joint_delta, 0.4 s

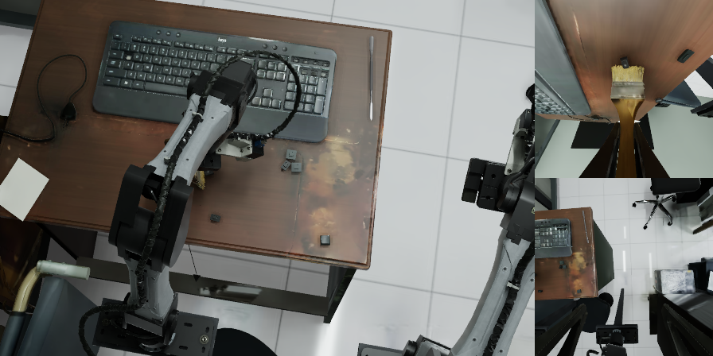R joints -14 78 98 -84 -6 -11, 275 -280 311, 45 -1 -89, -3 -100 -1, 93. L joints -11 106 80 -76 -19 64, 300 227 102, -12 37 -92, -97 -22 3, 21. Camera -141 7 1467, 30 5 -95, 17 -99 0

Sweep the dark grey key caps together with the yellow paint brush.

L404585612429533381479
